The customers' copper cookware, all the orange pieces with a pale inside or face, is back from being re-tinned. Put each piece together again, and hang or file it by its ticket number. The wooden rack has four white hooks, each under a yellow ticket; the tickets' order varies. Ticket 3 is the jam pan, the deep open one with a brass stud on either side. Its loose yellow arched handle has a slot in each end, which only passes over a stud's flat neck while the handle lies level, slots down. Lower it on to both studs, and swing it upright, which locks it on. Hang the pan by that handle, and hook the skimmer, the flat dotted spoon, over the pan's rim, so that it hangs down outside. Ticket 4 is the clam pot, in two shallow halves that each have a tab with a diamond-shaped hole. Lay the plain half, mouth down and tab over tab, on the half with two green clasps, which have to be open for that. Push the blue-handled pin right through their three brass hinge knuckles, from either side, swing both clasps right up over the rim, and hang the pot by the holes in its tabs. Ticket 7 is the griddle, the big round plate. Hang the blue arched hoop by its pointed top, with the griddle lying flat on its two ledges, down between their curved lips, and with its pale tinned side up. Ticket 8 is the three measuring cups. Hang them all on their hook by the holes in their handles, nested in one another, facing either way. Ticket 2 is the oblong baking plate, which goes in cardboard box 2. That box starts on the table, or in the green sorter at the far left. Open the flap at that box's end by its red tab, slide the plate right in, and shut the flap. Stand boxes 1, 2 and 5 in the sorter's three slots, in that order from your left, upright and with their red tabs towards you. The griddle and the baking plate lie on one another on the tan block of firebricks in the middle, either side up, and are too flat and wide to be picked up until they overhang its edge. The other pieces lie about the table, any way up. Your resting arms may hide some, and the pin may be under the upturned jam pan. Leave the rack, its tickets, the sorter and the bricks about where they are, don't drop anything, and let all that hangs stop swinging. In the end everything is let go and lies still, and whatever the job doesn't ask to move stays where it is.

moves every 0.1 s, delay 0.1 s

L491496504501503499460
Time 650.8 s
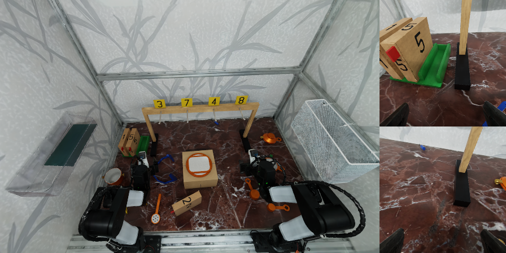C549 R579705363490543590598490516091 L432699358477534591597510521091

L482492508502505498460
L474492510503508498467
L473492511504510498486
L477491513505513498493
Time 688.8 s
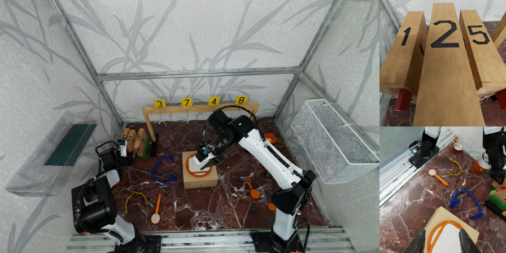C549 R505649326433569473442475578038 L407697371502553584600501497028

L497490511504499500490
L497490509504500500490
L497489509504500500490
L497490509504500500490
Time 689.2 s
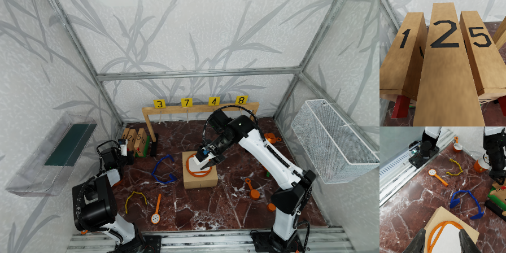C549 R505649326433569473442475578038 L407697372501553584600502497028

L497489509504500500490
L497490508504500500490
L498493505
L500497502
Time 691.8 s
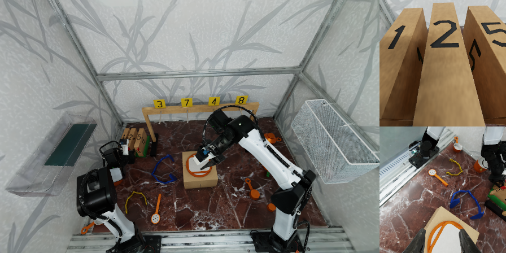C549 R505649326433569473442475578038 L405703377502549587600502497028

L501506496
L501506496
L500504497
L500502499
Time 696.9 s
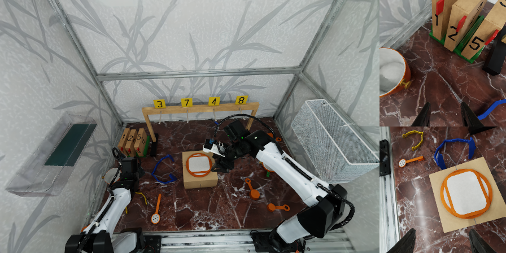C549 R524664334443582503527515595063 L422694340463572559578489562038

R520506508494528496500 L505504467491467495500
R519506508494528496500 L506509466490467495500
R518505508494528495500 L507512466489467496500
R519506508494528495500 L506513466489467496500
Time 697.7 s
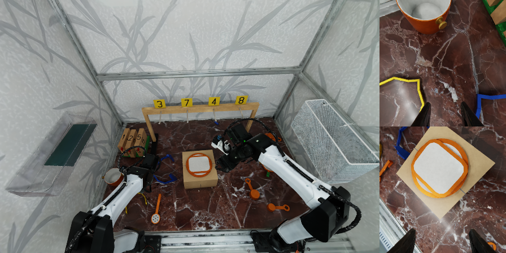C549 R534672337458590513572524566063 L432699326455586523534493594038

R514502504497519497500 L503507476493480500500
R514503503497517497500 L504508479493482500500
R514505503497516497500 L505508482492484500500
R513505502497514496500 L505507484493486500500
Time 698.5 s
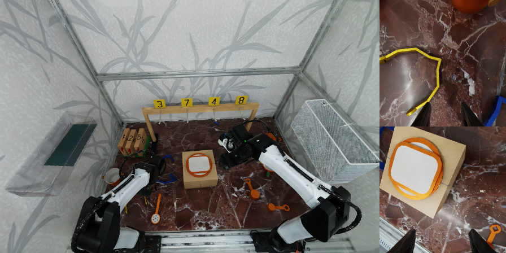C549 R539674339467593517587524543063 L436704320456590507510497599038

R510512503496513496500 L497498494495499504500
R509510502497510497500 L497498494495499504500
R507508501498507497500 L497498495496499504500
R506506500499504497500 L497498495497500504500
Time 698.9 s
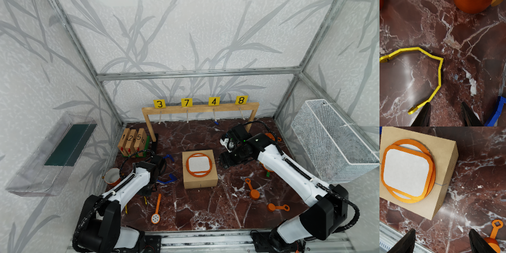C549 R540675340469594516591524535063 L436703319456589504509500600038

R505506499499503498500 L496498497499500503500
R504505499500502498500 L496498499
R504505499 L497499500
R503503500
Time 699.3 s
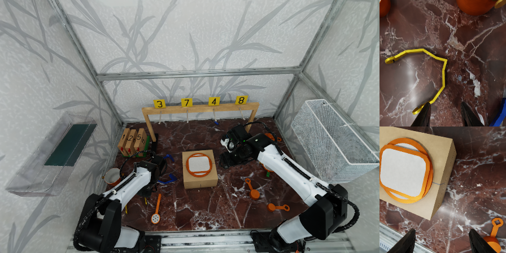C549 R540677339471594515592523533063 L435703318453588503509501600038

R502500501
R501499502
R500498501
R499498501
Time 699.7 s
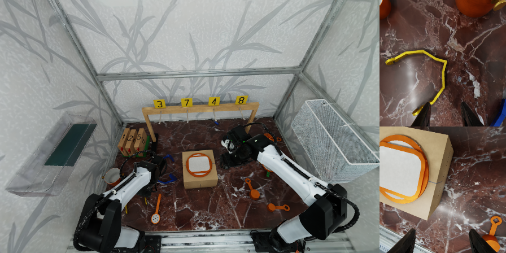C549 R541677339472595516592522532063 L435703318453588503509501600038

R499497501
R499497501
R500497500
R500497500
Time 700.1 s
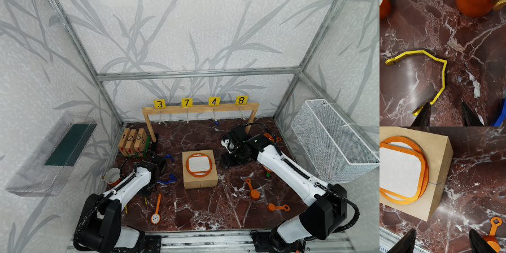C549 R541677340472595516592522532063 L435703318453588503509501600038

R500498500
R500498500
R500498500 L495510502499500500500
L490518504
L487522506498499500500
L488522505
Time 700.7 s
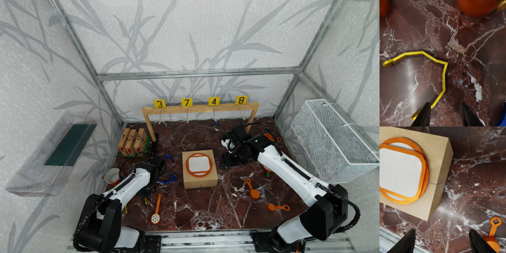C549 R541677340471594517592522532063 L433706318453588502508502600038

L491519504
L493517502499501501500
L494514501
L495513501
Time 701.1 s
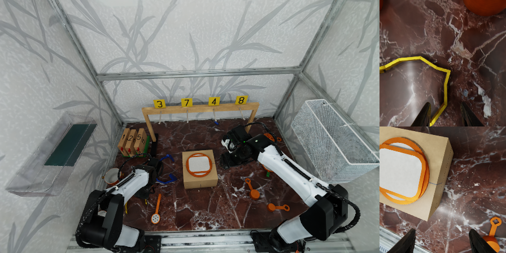C549 R541677340472594517592522532063 L430711318453588502507502600038

L495510501
L494510501
L494511501
L494511501
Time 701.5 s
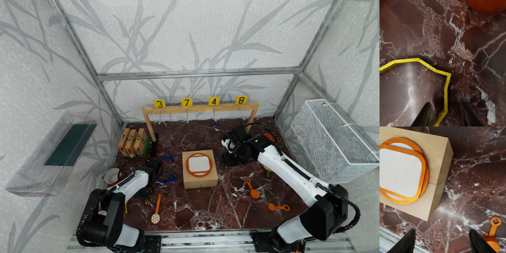C549 R541677340472594517592522532063 L429713318453588502507502600038

L496509501
L497506501
L497505501
L497504500
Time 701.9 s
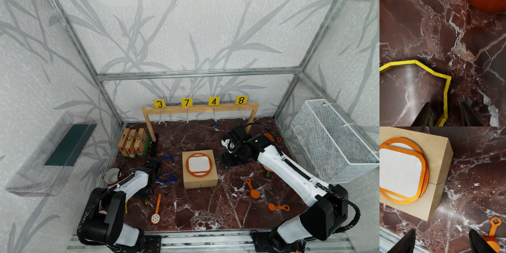C549 R541677340472594517592522532063 L429714318453588503508501600038

L497504499
L497504499
L498503499
L499502499
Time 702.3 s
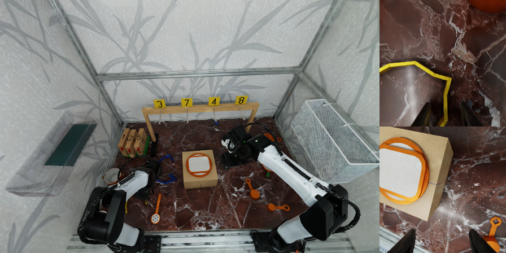C549 R541677340472594517592522532063 L428715318453588501508503600038

hold
hold
hold
L500500500499500500462
L500500500499500500462
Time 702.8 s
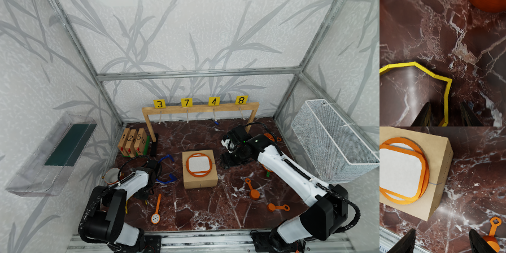C549 R541677340472594517592522532063 L428715318452588501508503600015

L500500500500500500485
L501500501500499499494
L501500501500499499495
L501500501500499499495
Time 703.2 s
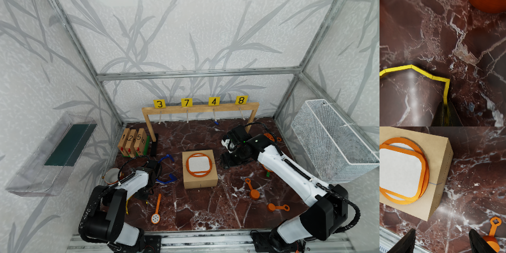C549 R541677340472594517592522532063 L428715318452588500508504600006

hold
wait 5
L501483496
L500466490
L493455505501504499495
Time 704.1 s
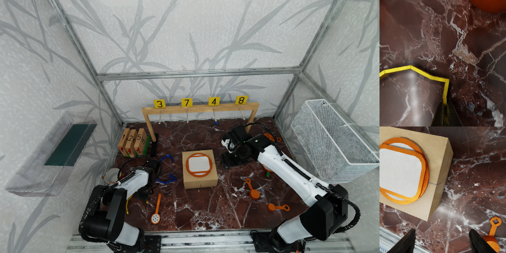C549 R541677340472594517592522532063 L428713318453588500508504600006

L487452521502508498495
L480465528500512499495
L479477527498515500495
L479485522497516501495
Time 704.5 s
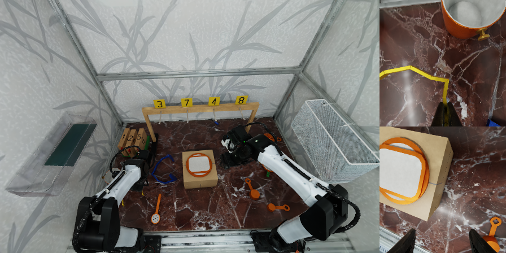C549 R541677340472594517592522532063 L423700326456589506511499599006

L478486524499516502495
L478485528501516502495
L478484530503516503495
L477484533503515503495
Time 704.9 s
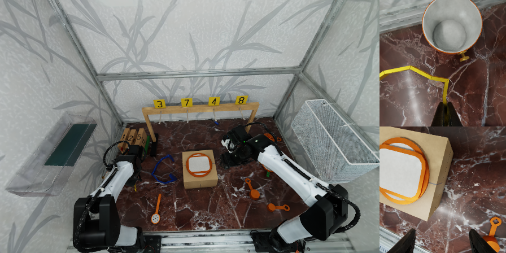C549 R541677340472594517592522532063 L415697332457590509522500598006

L475483534503514504495
L473483538504513504495
L472483540504512505495
L477485535504511505495
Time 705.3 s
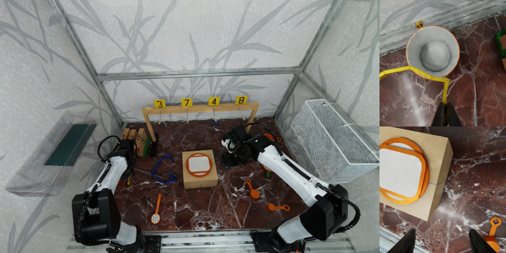C549 R541677340472594517592522532063 L407694340457589514531500595006

L478487535504510505495
L479488533504509505495
L478488532504507505495
L480488530504506504495
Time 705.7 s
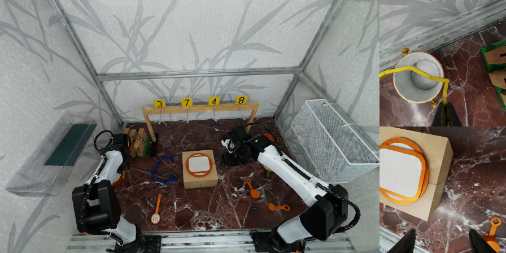C549 R541677340472594517592522532063 L400692348456588517537501593005

L486494523504505504495
L490500517504505503495
L493504512504504503495
L494505511503503503495
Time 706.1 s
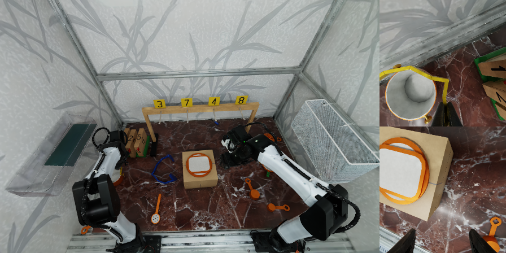C549 R541677340472594517592522532063 L396692352455587519539500592005

L495507509503503503495
L496508508502502503495
L495508507503502503495
L495507507503502503495
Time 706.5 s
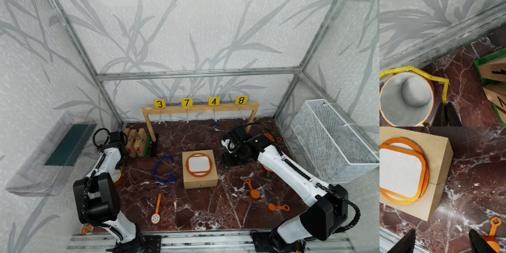C549 R541677340472594517592522532063 L396695353455587519540500592005

L496504506503502503495
L496501507503502502495
L497499507503502502495
L497499506502501502495
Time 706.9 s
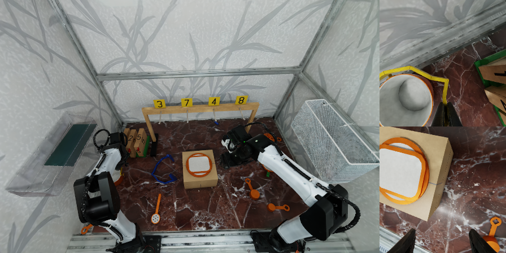C549 R541677340472594517592522532063 L395696353455587520540500591005

L498499505502501502495
L498498505502501502495
L498498505502501502495
L498498503
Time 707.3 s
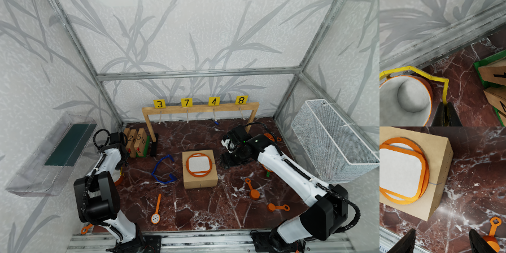C549 R541677340472594517592522532063 L395696354455587521541499591005

L499499502
hold
hold
hold
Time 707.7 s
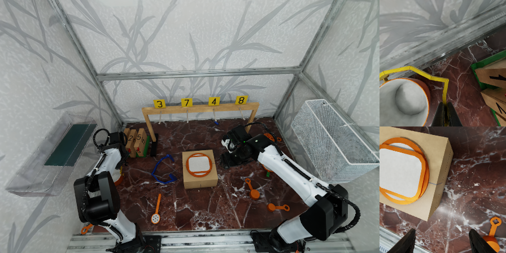C549 R541677340472594517592522532063 L395696355454586522541498591005

hold
hold
hold
hold
hold
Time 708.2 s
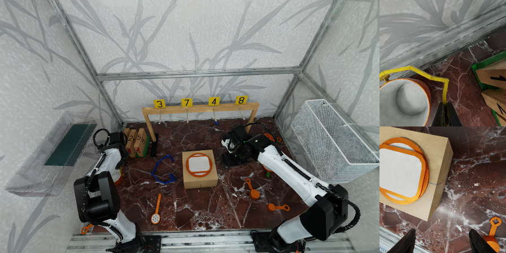C549 R541677340472594517592522532063 L394696354454586522541499591005

L500503500
L499506501499501499495
L499508501
L499509503
L498509503499501499495
L498507504
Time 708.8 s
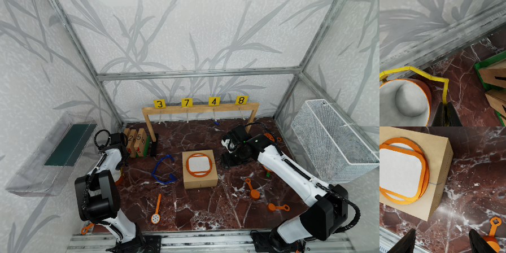C549 R541677340472594517592522532063 L394699354454586521542501591005

L498504504
L498500503
L498499503
L498498503
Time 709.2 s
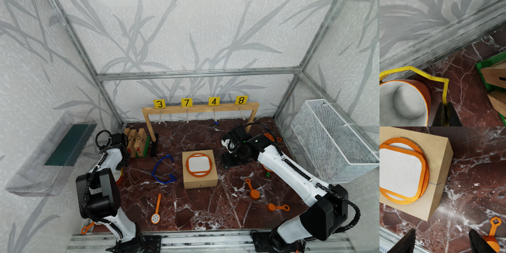C549 R541677340472594517592522532063 L394700355454587520542502591005

L498498503
L498499502
L499499502
L500499503
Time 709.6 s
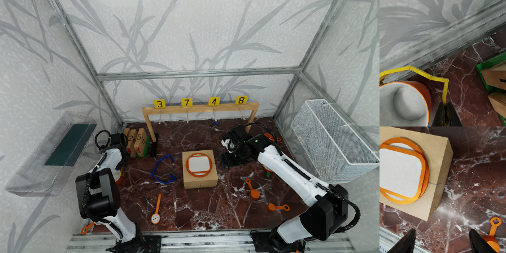C549 R541677340472594517592522532063 L393700355454587520542501591005

L501499502
L501499502
L501498502
L500498502
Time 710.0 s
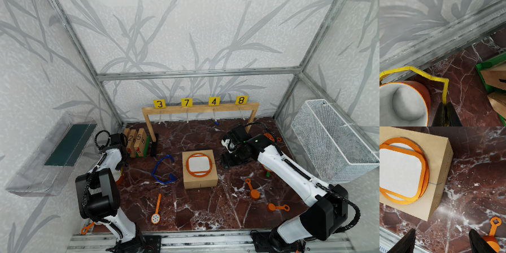C549 R541677340472594517592522532063 L394700355455587520542501591005

L500498502
hold
hold
hold
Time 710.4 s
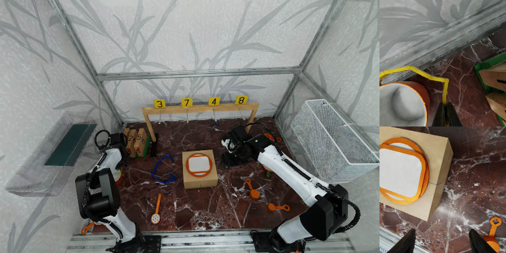C549 R541677340472594517592522532063 L394700355455587521542500591005

hold
L500504500
L500507500
L500510500
L500512499
L500511497
L501513495
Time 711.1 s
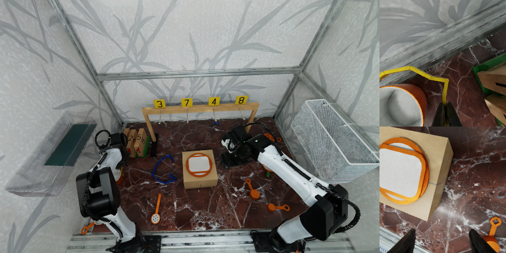C549 R541677340472594517592522532063 L393701357455586522542499591005

L501515494
L501516494
L501515493497499499495
L501513491496499499495
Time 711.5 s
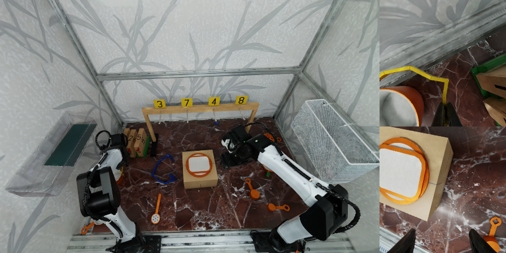C549 R541677340472594517592522532063 L393703358454586524543498590005

L502511490496499499495
L502509490497499499495
L502509490497499499495
L502508491497499499495
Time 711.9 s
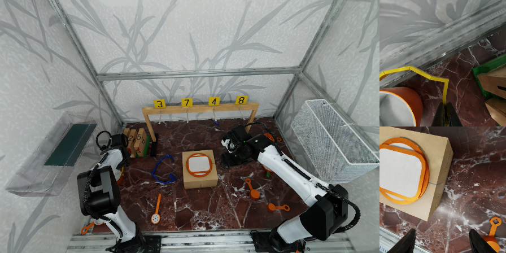C549 R541677340472594517592522532063 L393704357455586523543499590005

L501504493
L500502496
L500501496
L500501496
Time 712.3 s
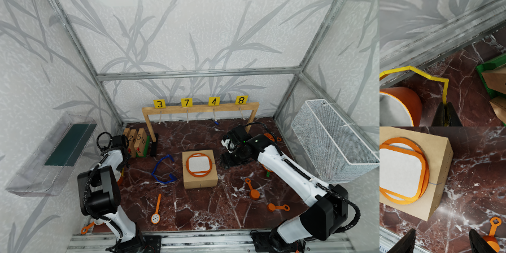C549 R541677340472594517592522532063 L393705356455587522543499590005

L500501497
hold
hold
hold
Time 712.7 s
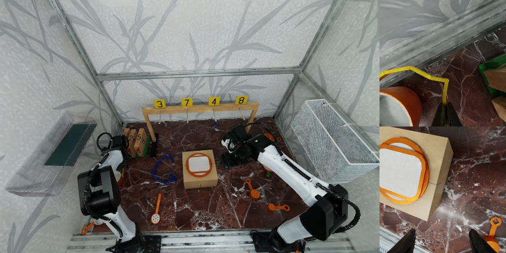C549 R541677340472594517592522532063 L394705355455587521542500591005

hold
hold
hold
hold
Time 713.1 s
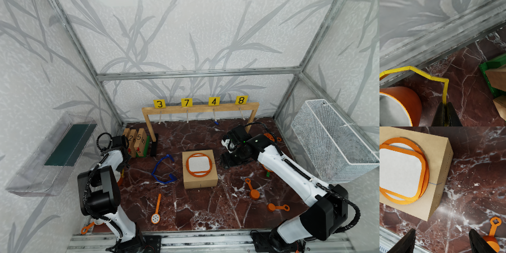C549 R541677340472594517592522532063 L394705355455587520542500591005

hold
L500494500
L500489500
L500484501
L500479502
L499474504
L499471506503500501495
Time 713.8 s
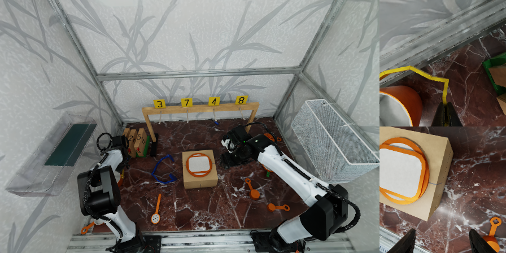C549 R541677340472594517592522532063 L394705354456588517542503591005

L499473506504500501495
L499477507504500501495
L498482507505500502495
L498483508505501502495
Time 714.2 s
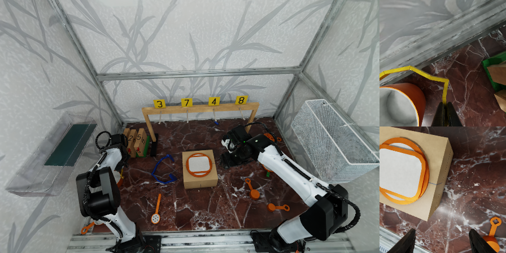C549 R541677340472594517592522532063 L394702353457589516542504591005

L498483509505501502495
L498483509505501502495
L498484509505501502495
L498488508504501501495
